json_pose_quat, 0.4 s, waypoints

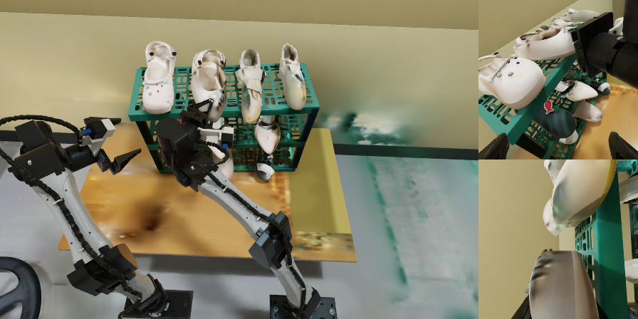R 446 79 440, 90 -44 1, 1 0 -100, 45. L 332 281 444, 69 -69 -20, -71 -60 -36, 93. Camera -89 -14 998, 55 1 -83, 4 -100 2
{"right": {"position": [0.446, 0.079, 0.440], "rotation": [0.377, -0.370, 0.597, -0.604], "gripper": 0.045}, "left": {"position": [0.332, 0.281, 0.444], "rotation": [0.127, 0.648, -0.427, 0.618], "gripper": 0.093}}

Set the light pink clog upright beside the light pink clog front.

{"right": {"position": [0.455, 0.088, 0.402], "rotation": [0.322, -0.426, 0.571, -0.623], "gripper": 0.085}, "left": {"position": [0.334, 0.283, 0.440], "rotation": [0.129, 0.657, -0.422, 0.611]}}
